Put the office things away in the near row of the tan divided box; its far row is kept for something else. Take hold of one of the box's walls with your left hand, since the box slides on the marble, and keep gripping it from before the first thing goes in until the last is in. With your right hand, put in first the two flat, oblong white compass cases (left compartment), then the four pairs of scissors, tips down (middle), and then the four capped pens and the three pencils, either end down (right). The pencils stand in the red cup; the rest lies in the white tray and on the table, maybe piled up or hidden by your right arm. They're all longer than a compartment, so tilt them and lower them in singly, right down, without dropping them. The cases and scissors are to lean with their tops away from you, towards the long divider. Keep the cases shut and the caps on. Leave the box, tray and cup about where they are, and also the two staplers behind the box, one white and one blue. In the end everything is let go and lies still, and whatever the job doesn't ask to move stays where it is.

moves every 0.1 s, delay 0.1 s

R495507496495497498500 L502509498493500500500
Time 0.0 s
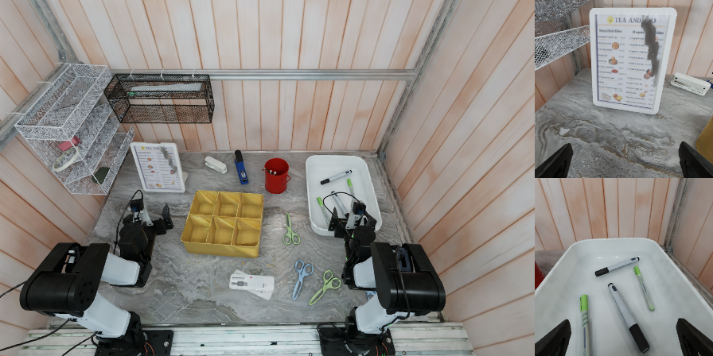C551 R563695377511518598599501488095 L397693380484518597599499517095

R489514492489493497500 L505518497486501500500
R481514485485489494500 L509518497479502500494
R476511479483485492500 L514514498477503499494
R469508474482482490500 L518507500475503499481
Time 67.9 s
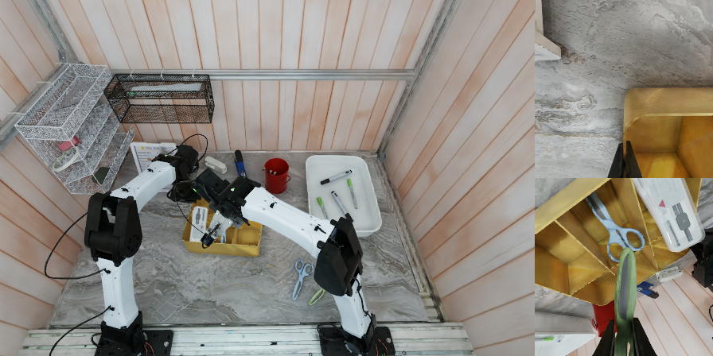C551 R466675366488586550417464542017 L428705394501598518600500493003

R485514495501482485490 L498504494
R488513495501485487490 L499504494
R490513496501487488490 L499504494
R491513497500488489490 L499504494
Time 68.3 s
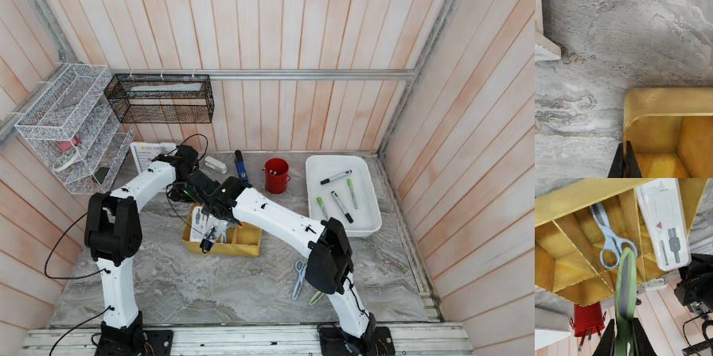C551 R462675365487586550409470528017 L428705394501598518600500493003

R492513498500490490490 L498504494
R492513498500492491490 L498504494
R492514496500492491490 L498504494
R494514496499494492490 L499504494
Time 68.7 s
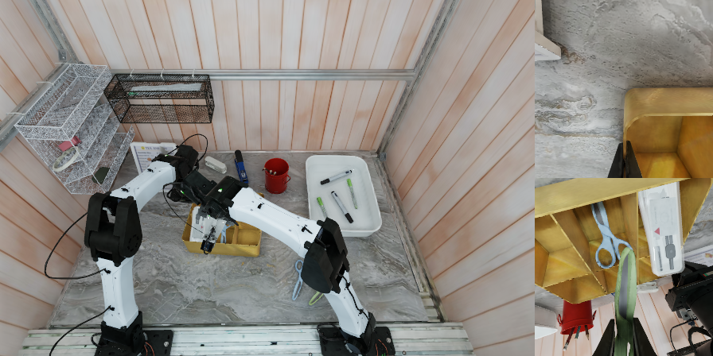C551 R460675365487586550405474520017 L428705394501598518600500493003

R496514496499496493490 L499504494
R498513497499498494490 L499504494
R499513498499499494490 L499504494
R498513498499499495490 L498504494
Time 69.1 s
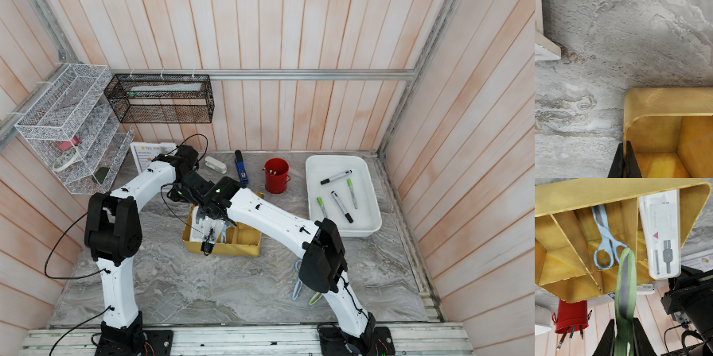C551 R459675365487586550404476516017 L428705394501598518600500493003

R498513498499499495490 L498504494
R498514498499499495490 L499504494
R498514498499499495490 L499504494
R498514498499499495490 L499504494
R498514498499500495490 L498504494
R498514498499500495490 L498504494
R498514498499500495490 L499504494
R498514497499500495490 L499504494
R498513497499500496490 L498504494
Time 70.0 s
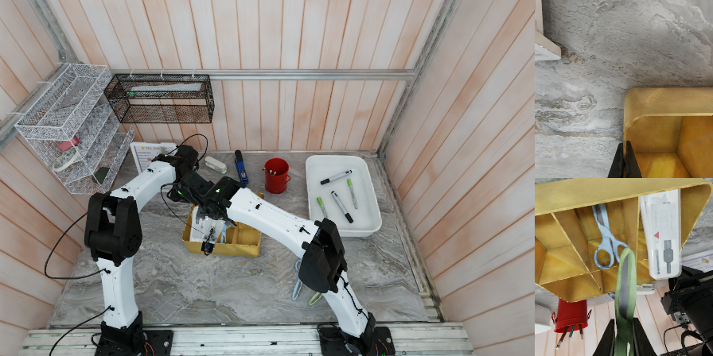C551 R459675365487586550404477516017 L428705394501598518600500493003

R499512497499500496490 L499504494
R500509498499500497490 L499504494
R501509499499500497490 L499504494
R501509499499500497490 L498504494
R500509499499500497490 L499504494
R500509499499500497490 L498504494
R500509499499500497490 L499504494
R500509499499500497490 L498504494
R500509499499500497490 L498504494
R500508499 L499504494
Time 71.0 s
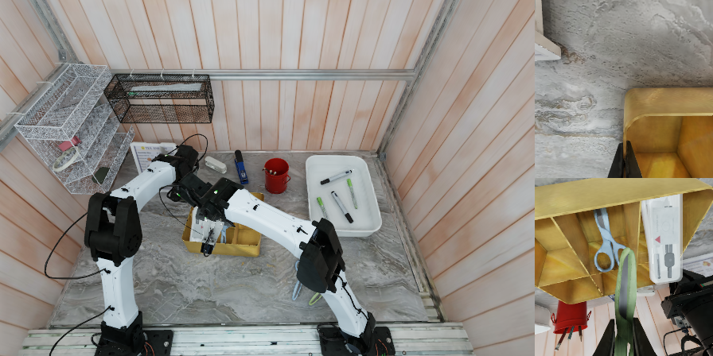C551 R458677365489586549404478515017 L428705394501598518600500493003

R500505499 L499504494
L499504494
L499504494
L499504494
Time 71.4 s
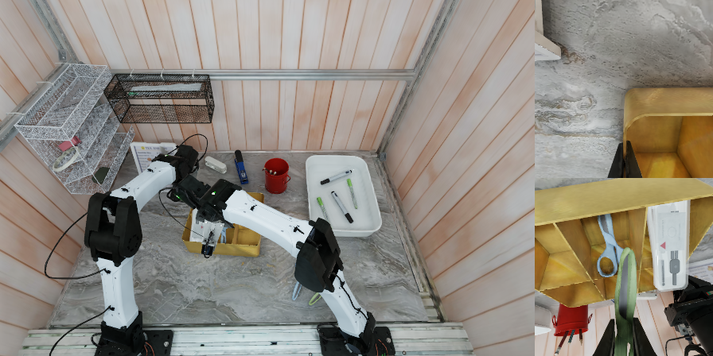C551 R458679365490587549403481515017 L428705394501598518600500493003

R499507499499500500490 L498504494
R497515499498500499490 L498504494
R497527498496500497490 L499504494
R497538497495499496490 L499504494
R497545496494499495490 L499504494
R497546495493499495490 L498504494
R495543496494499497490 L498504494
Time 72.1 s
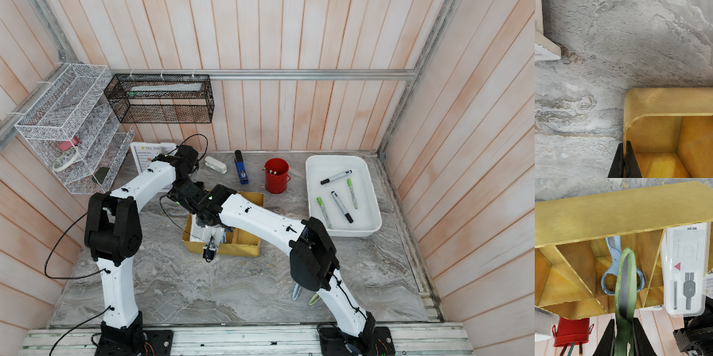C551 R458688364495589545402487516017 L428705394501598518600500493003

R495542496494499497490 L498504494
R495539495495500498490 L499504494
R494536494496500500490 L499504494
R498532491496500499490 L499504494
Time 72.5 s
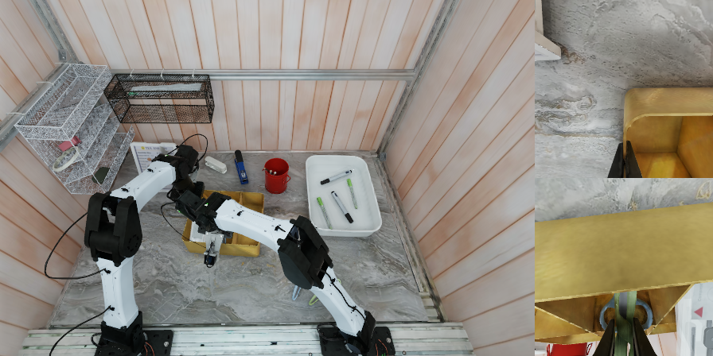C551 R458699364499591542402492516017 L428705394501598518600500493003

R501529488496500499490 L498504494
R500520491497500500490 L498504494
R501514493497500501490 L499504494
R500508496498501501514 L499504494
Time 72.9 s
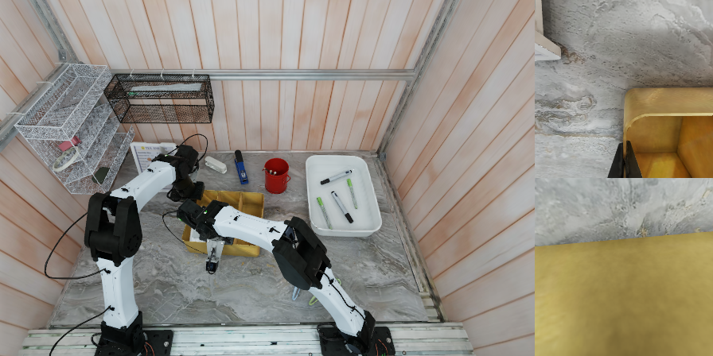C551 R458706362501591540401494515017 L428705394501598518600500493003

R500506496498501501513 L499504494
R500506496498501501511 L498504494
R500506496 L498504494
R501506496 L498504494
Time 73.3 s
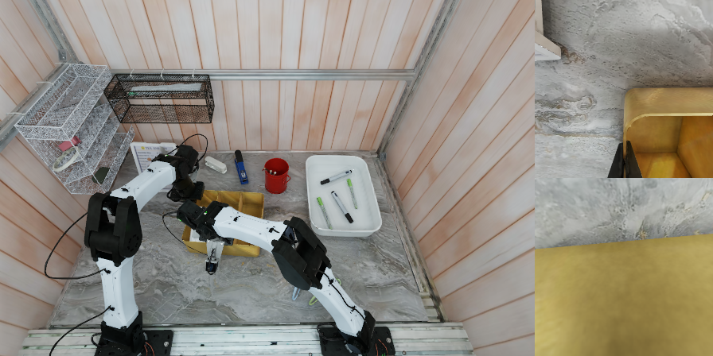C551 R458706362500591541401494515028 L428705394501598518600500493003

R501506496 L499504494
R506496494497502499500 L499504494
R510486492497503498500 L499504494
R517470488497506498500 L498504494
R522457485496508498500 L498504494
R535452480495512501513 L499504494
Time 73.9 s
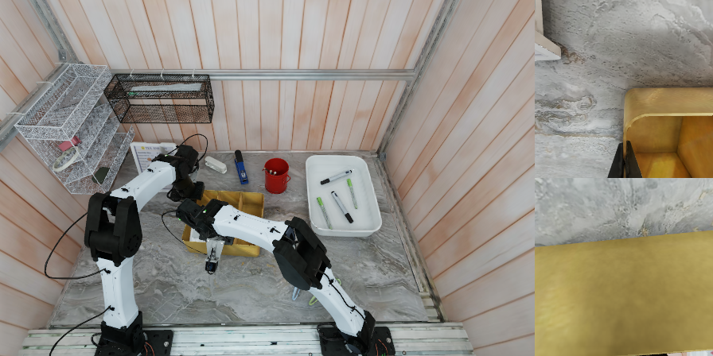C551 R459703361503592539402496517028 L428705394501598518600500493003

R546447477495515503513 L499504494
R554457476495516505522 L499504494
R557473478494515505515 L498504494
R554490479493514504508 L499504494
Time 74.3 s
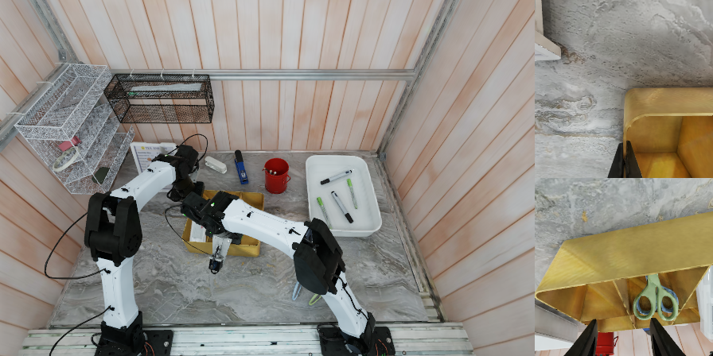C551 R469690355505593537404494528051 L428705394501598518600500493003

R551502483492513503516 L499504494
R547504484493512505516 L498504494
R545504484494512507509 L499504494
R531499488496509507500 L499504494
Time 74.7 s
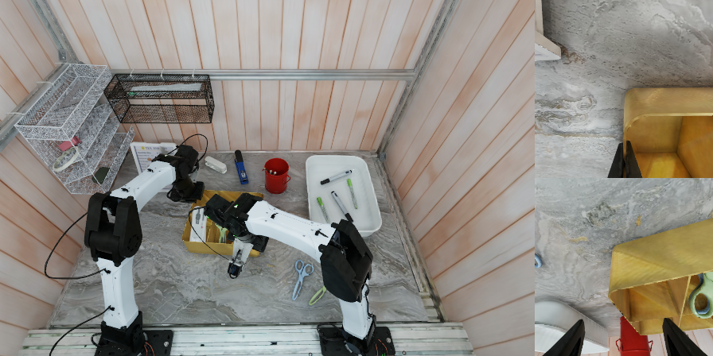C551 R486691349510595530408498539070 L428705394501598518600500493003

R529499489497509508512 L499504494
R531503489497509508512 L499504494
R541508484495510506506 L498504494
R532504487496508506500 L499504494
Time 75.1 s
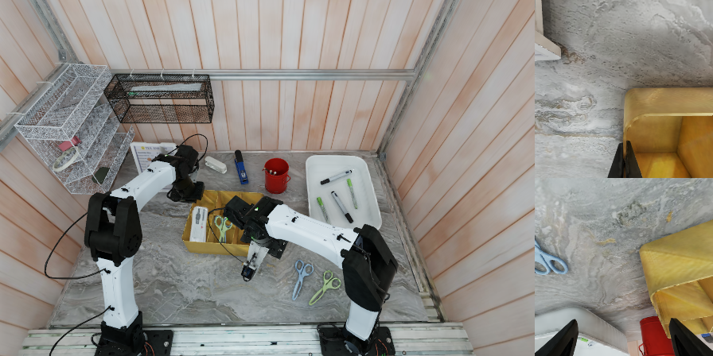C551 R497693346510596527411496546082 L428705394501598518600500493003

R531503488497509507508 L499504494
R533506487496509507508 L499504494
R540510483495510506505 L498504494
R531507485496508505500 L498504494
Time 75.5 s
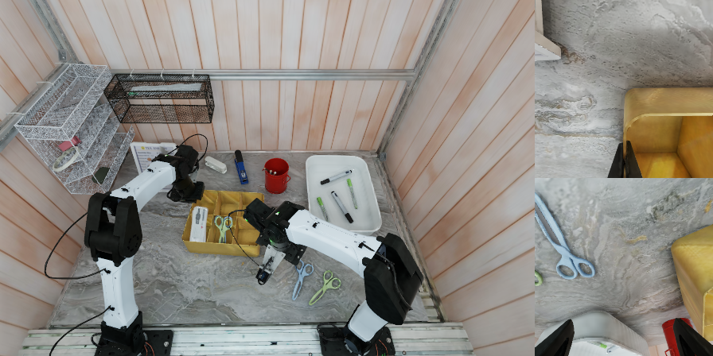C551 R509695343509597523416495553089 L428705394501598518600500493003

R531507485496508505500 L498504494
R532509484495508505500 L499504494
R539512481494509504500 L499504494
R531509484495508504500 L499504494
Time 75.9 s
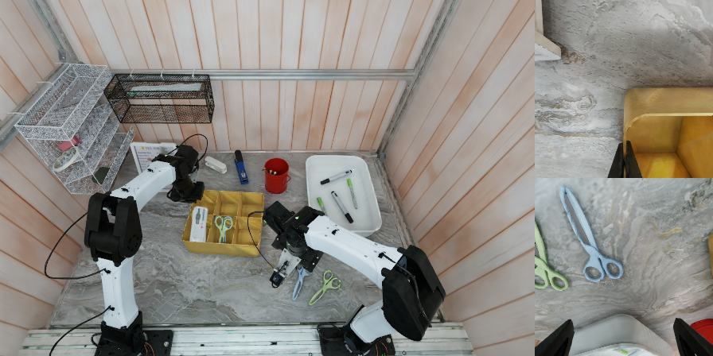C551 R520697339510598519421496561089 L428705394501598518600500493003

R530510483495507504500 L499504494
R532512481495507503500 L498504494
R536514478494507503500 L498504494
R529511482495506503500 L499504494
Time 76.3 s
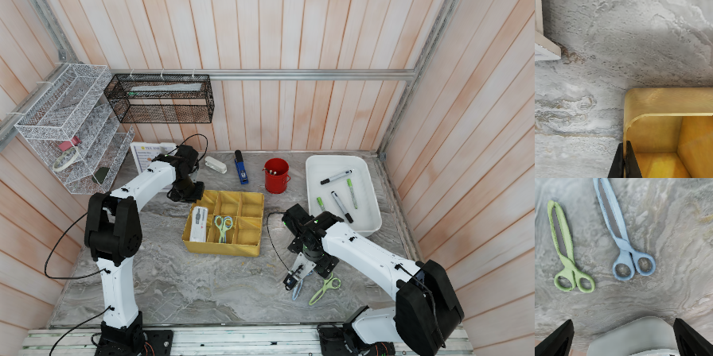C551 R531700335511598515427497569089 L428705394501598518600500493003

R523509483495504503500 L499504494
R520509484495504503500 L499504494
R519510483495504503500 L499504494
R517509483495503503500 L499504494
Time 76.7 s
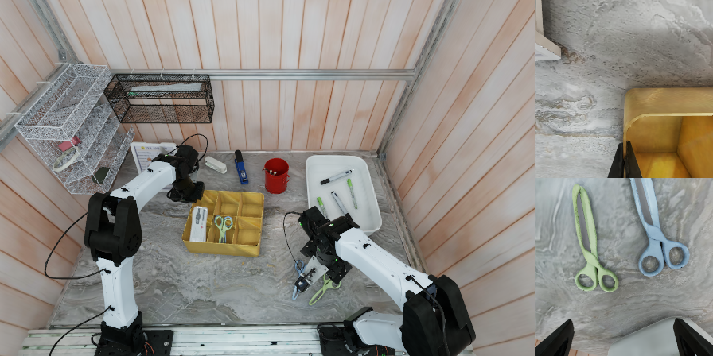C551 R540702333511599512432499574089 L428705394501598518600500493003

R513508484496502503500 L498504494
R508506486496501503500 L498504494
R507506487496501503500 L499504494
R507505487496501503500 L499504494
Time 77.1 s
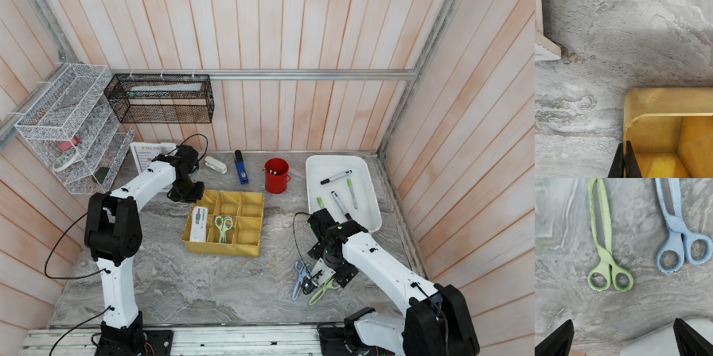C551 R544704331511599510435500576089 L428705394501598518600500493003

R508506486496502503500 L499504494
R508506486496502503500 L498504494
R508506485496502502500 L498504494
R505506486496501502500 L499504494
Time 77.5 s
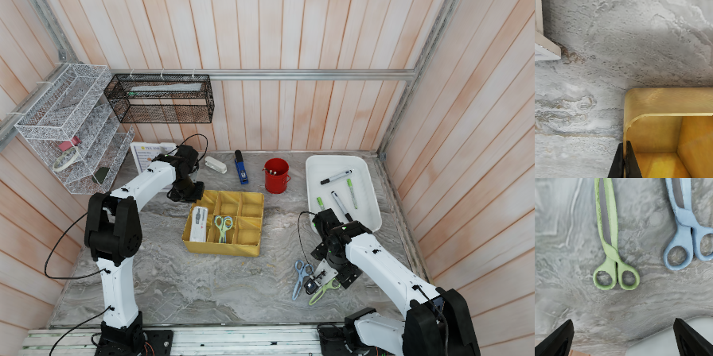C551 R546704330511599509437500577089 L428705394501598518600500493003

R503505487496500502500 L499504494
R501504488497500502500 L499504494
R501504488497500503500 L498504494
R501504488497500503500 L498504494
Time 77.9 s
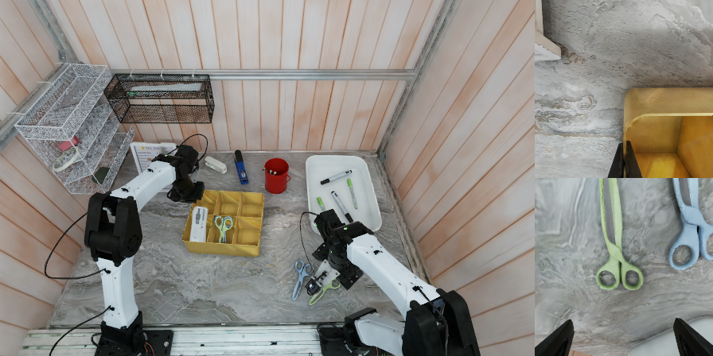C551 R547705330511599509437500577089 L428705394501598518600500493003

R501504489497500502500 L499504494
R501504489497500502500 L499504494
R501504489497500502500 L499504494
R501504489497501502500 L498504494
R501504489497501502500 L499504494
R501504489497501502500 L498504494
R501504489497501502500 L499504494
R501504489497501502500 L499504494
R501504489497501502500 L499504494
R501504489497501502500 L498504494
R501504489497501502500 L499504494
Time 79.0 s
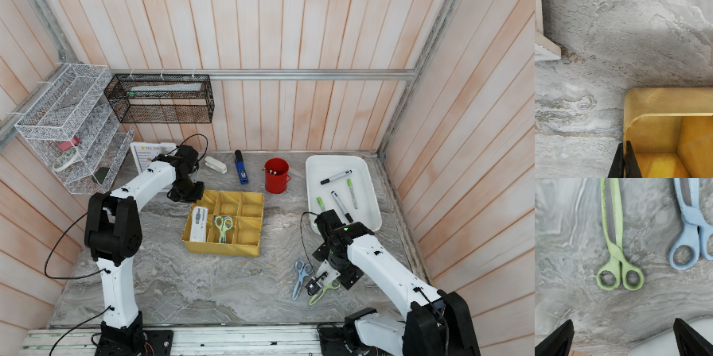C551 R547705329511599509436500577089 L428705394501598518600500493003

R500503490497501502500 L498504494
R500502493497500502500 L499504494
R500501496 L499504494
R500501497 L499504494
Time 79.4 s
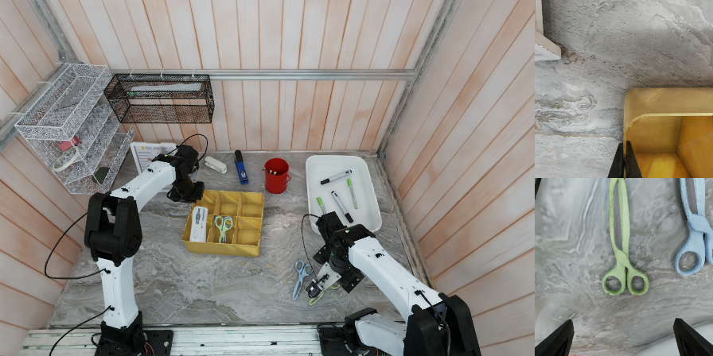C551 R547705328510599507437501578089 L428705394501598518600500493003

R500501497 L498504494
R500501497 L499504494
R500501497 L499504494
R500501498 L499504494
R500501498 L498504494
L498504494
L499504494
R499510501500497500500 L499504494
R497520504501494501500 L499504494
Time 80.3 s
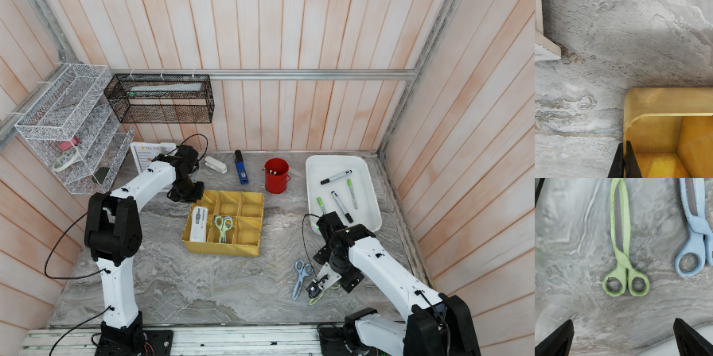C551 R547706327509599506437501577089 L428705394501598518600500493003

R497529504501493501500 L498504494
R497533505500493501500 L498504494
R497529505500495501500 L499504494
R498524505501497501500 L499504494
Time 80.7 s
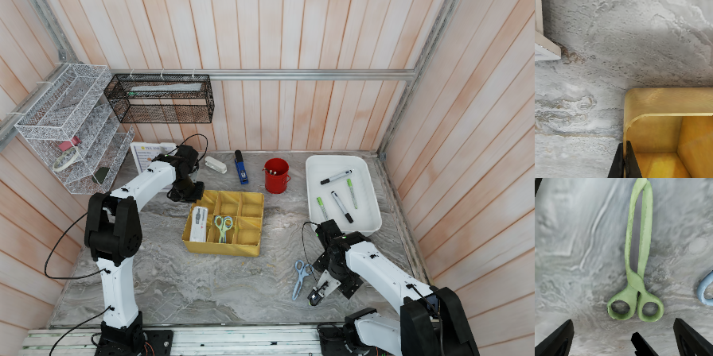C551 R548715325510599503432505574089 L428705394501598518600500493003

R498517504501498501500 L499504494
R499513502500499501500 L498504494
R499512500499500500500 L498504494
R500514497498500500500 L499504494
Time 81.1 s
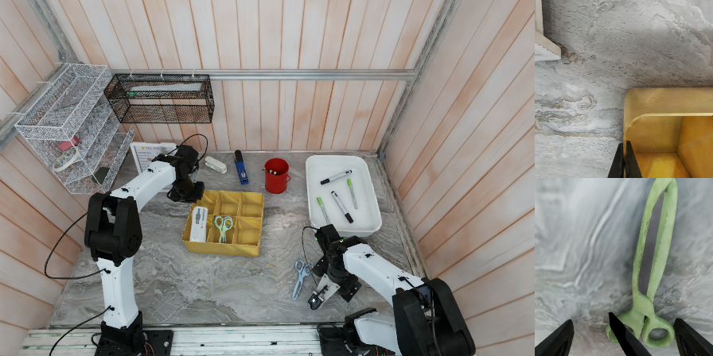C551 R548719324510600501431506572089 L428705394501598518600500493003

R500514497498500500460 L499504494
R501514497498500500460 L499504494
R504512493496500498474 L498504494
R507512488494500496487 L498504494
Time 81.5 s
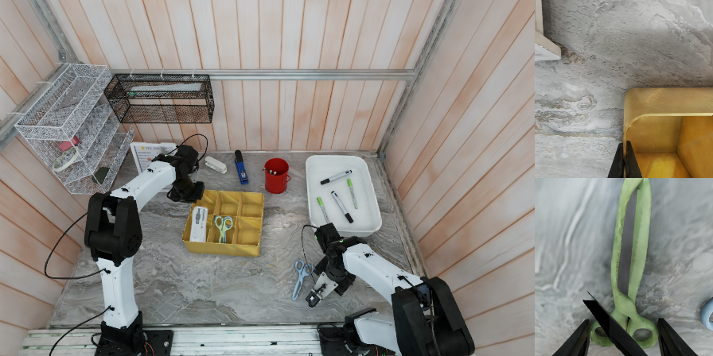C551 R546720326506600505431500572060 L428705394501598518600500493003

R508512488494500496487 L498504494
R508512488494500496487 L499504494
R509501488495500495490 L499504494
R510491488495501494490 L499504494
R508475496501503493490 L499504494
R505459505507505492490 L499504494
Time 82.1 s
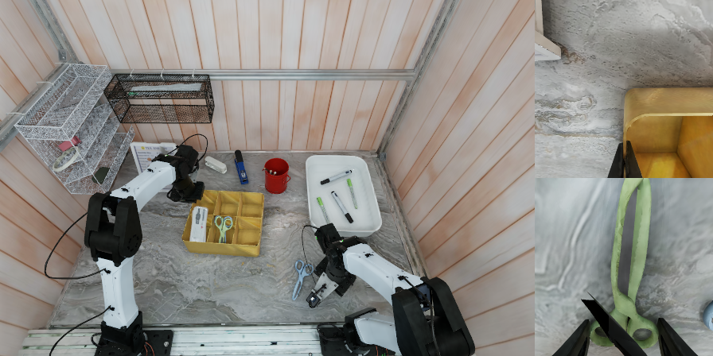C551 R547719325507600503431503572060 L428705394501598518600500493003

R493449520518505492490 L498504494
R483448523523504492490 L498504494
R474454521524502491490 L498504494
R468457523526503492490 L499504494
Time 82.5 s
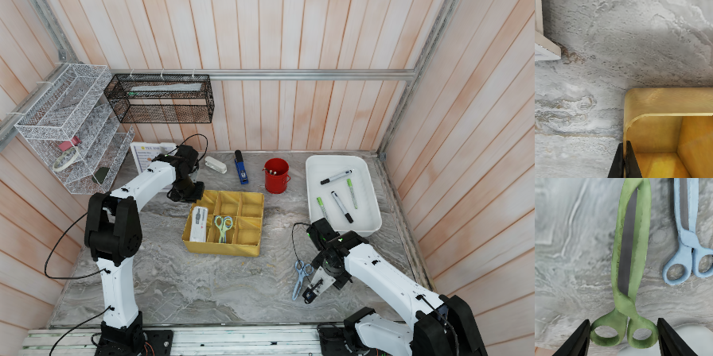C551 R542705329512598518429495571060 L428705394501598518600500493003

R466461526526503493490 L499504494
R467465527524505494490 L499504494
R469469526523505495490 L499504494
R479475522518505497490 L499504494
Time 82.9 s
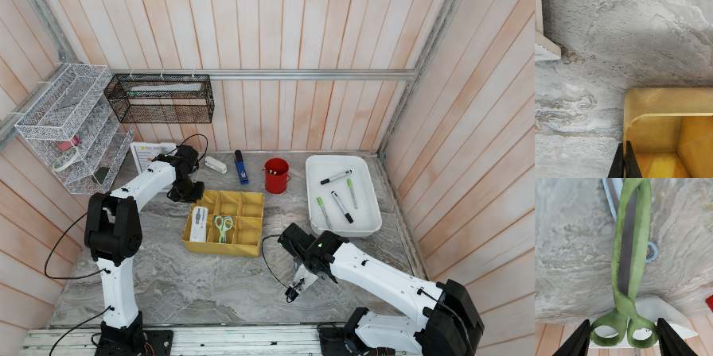C551 R530695333517591538425487565060 L428705394501598518600500493003

R476475521519504498490 L498504494
R472473522520502498490 L498504494
R462470523521500498490 L499504494
R469474520518501500490 L499504494
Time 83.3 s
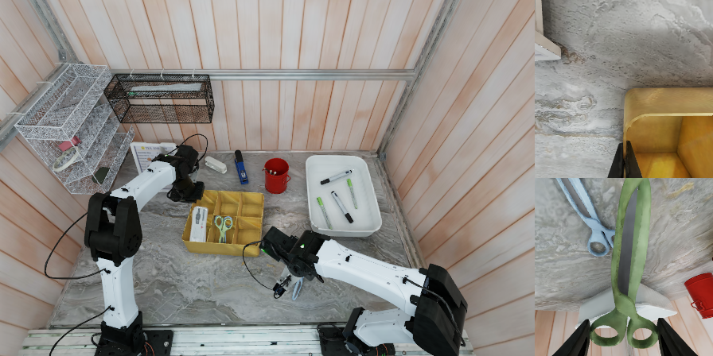C551 R522690337520584550424482562060 L428705394501598518600500493003

R469474521519502500490 L499504494
R467473521520501499490 L498504494
R459470522522500498490 L498504494
R468474519519500499490 L499504494
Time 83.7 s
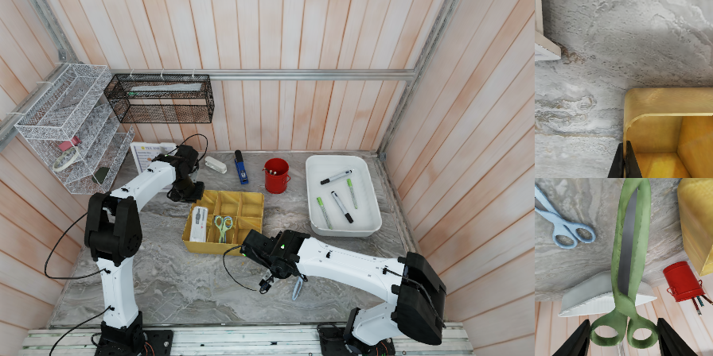C551 R512685341521576561421476557060 L428705394501598518600500493003

R469473519520500499490 L499504494
R467472519520500499490 L499504494
R457469521522499499490 L498504494
R465474518519499499490 L499504494
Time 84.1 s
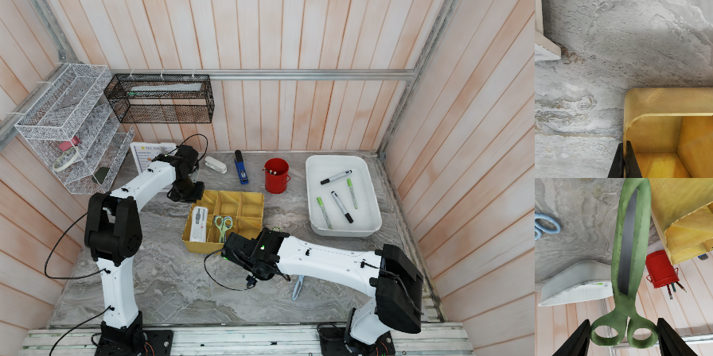C551 R502680345522567571419472551060 L428705394501598518600500493003

R466475518520499499490 L499504494
R464474519521499498490 L499504494
R455471521522497498490 L498504494
R462475517519498498490 L498504494
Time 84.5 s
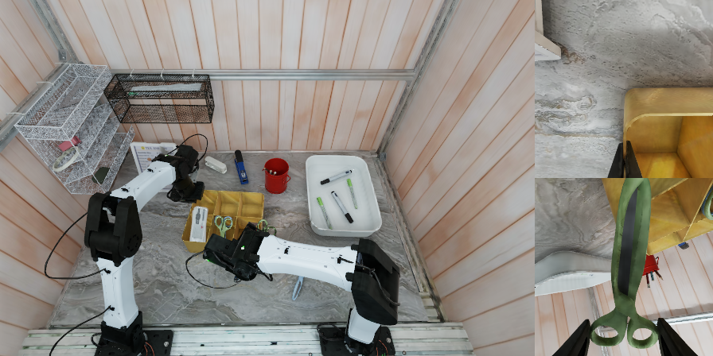C551 R492676349522556580416469545060 L428705394501598518600500493003

R463476518519498498490 L499504494
R463477519519498497490 L499504494
R461479519519497497490 L499504494
R466482515517498498490 L498504494
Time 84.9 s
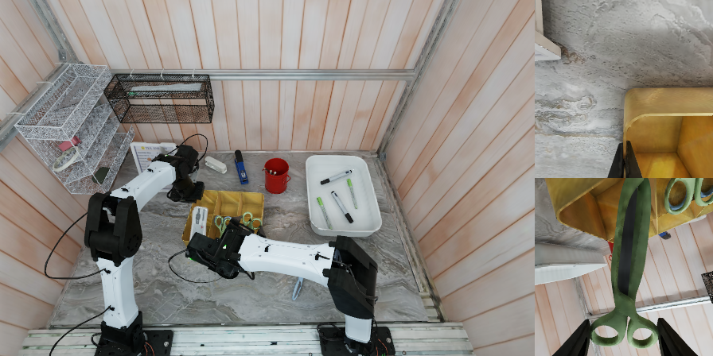C551 R482673354521545587413468538060 L428705394501598518600500493003

R470483513516498499490 L498504494
R473483512516499499490 L498504494
R475484511515499500490 L499504494
R477485510514500500490 L499504494
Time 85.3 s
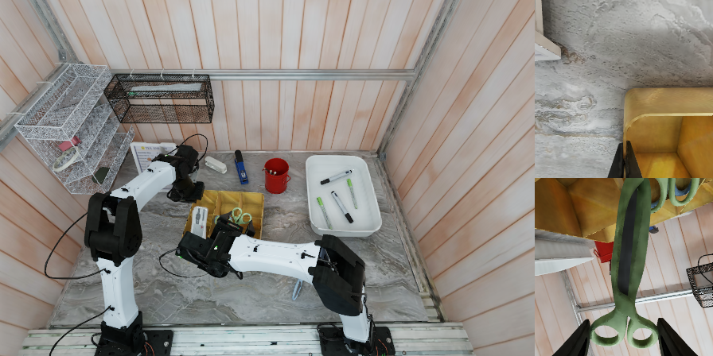C551 R475672357520537591411469532060 L428705394501598518600500493003

R479485509513500501490 L499504494
R482485507511501502490 L498504494
R483486506511501502490 L498504494
R484487506511501502490 L499504494
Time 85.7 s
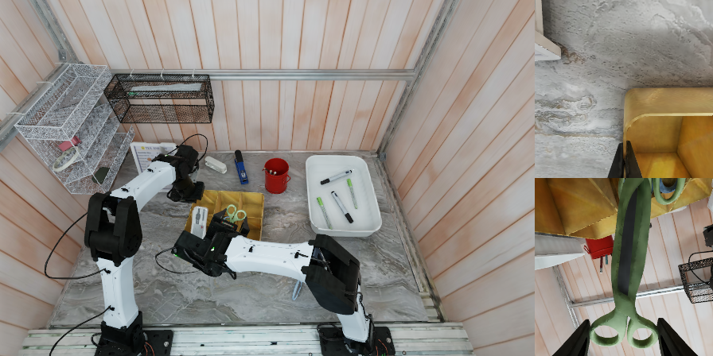C551 R472671359519532593409469529060 L428705394501598518600500493003

R484488506511501501490 L499504494
R485489506511502501490 L499504494
R488492504509502501490 L498504494
R491492503508502502490 L498504494
